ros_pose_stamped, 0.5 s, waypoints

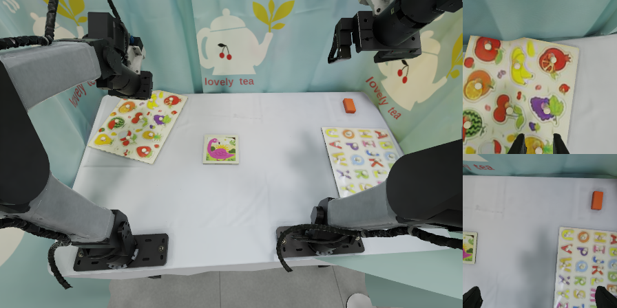R 279 -274 313, 47 1 -88, 1 -100 -1, 93. L 392 202 137, 56 -9 -83, -15 -99 1, 24. Camera -104 3 580, 54 -6 -84, -6 -100 3
right_pose: {position: {x: 0.2787, y: -0.2738, z: 0.3133}, orientation: {x: -0.971, y: -0.003, z: -0.240, w: 0.005}}
right_gripper: {position: 0.0932}
left_pose: {position: {x: 0.3915, y: 0.2018, z: 0.1374}, orientation: {x: 0.953, y: -0.069, z: 0.293, w: 0.025}}
left_gripper: {position: 0.0238}

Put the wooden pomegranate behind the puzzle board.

left_pose: {position: {x: 0.4876, y: 0.1615, z: 0.0226}, orientation: {x: 0.929, y: -0.097, z: 0.354, w: 0.039}}
left_gripper: {position: 0.0240}
